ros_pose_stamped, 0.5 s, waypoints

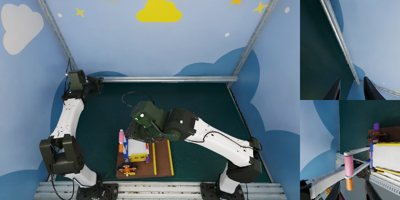R 150 118 335, 22 64 -74, 5 -76 -64, 41. L 483 311 295, 84 -26 -47, 42 -22 88, 35. Camera -126 36 892, 63 1 -78, 0 -100 -1
right_pose: {position: {x: 0.1499, y: 0.1175, z: 0.3349}, orientation: {x: -0.932, y: 0.016, z: -0.110, w: 0.344}}
right_gripper: {position: 0.0406}
left_pose: {position: {x: 0.4833, y: 0.3112, z: 0.2952}, orientation: {x: 0.712, y: 0.475, z: 0.324, w: 0.403}}
left_gripper: {position: 0.0352}

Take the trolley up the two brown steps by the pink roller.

finished: true
